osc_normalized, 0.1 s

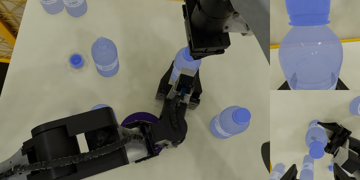R 360 -108 193, 3 4 -100, -97 -23 -3, 59. L 356 -111 57, 99 -15 0, -15 -99 -1, 57. Camera 92 -22 701, 29 4 -96, 13 -99 0

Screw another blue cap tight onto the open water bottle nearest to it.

[-0.002, 0.003, -0.001, 0.000, 0.000, 0.000, -0.30, 0.000, 0.000, 0.000, -0.005, 0.001, 0.001, 0.64]
